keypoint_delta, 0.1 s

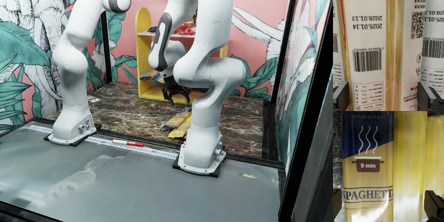R 71 496 1194, 34 93 -10, 82 -35 -45, 85. L 123 142 1570, 11 99 9, -93 7 37, 67. Camera 598, 0 41 91, 100 0 0

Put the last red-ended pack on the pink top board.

R500508500496501502504498498 L501502502482501508514500495
